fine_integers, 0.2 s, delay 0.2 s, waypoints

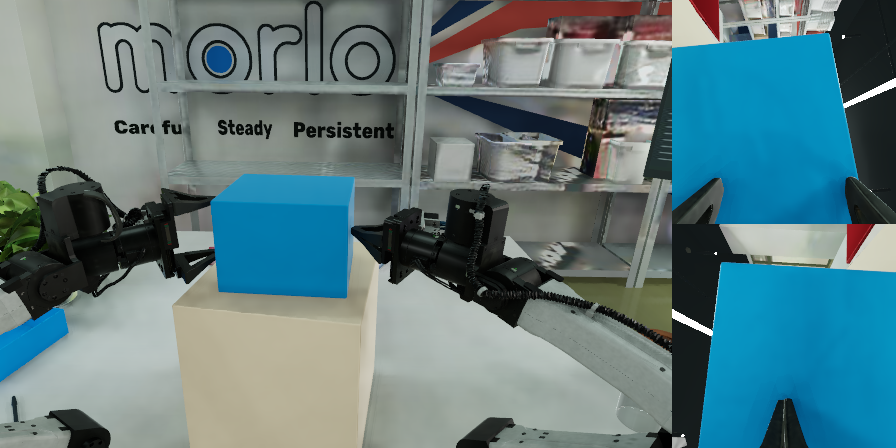R 172 -109 387, 59 81 5, 8 0 -100, 0. L 170 119 391, 55 -83 6, -10 1 100, 86. Camera -493 -81 638, 94 1 -34, 2 -100 1
17248,-10945,38713,-14879,4312,-5470,0,16980,11917,39106,14842,3854,5268,8614

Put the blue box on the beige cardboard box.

16328,-10085,38467,-15125,3672,-4995,0,15636,11239,38402,15150,3272,4615,8574
